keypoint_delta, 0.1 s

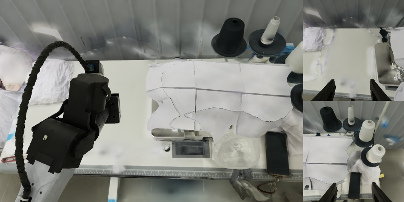R 367 499 285, 5 66 75, 100 0 -6, 55. L -168 528 316, -4 66 75, 100 5 1, 54. Camera 866, -7 86 50, 100 8 0

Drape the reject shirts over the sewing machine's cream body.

R498498500491500498500502501 L504497495522496498513502507
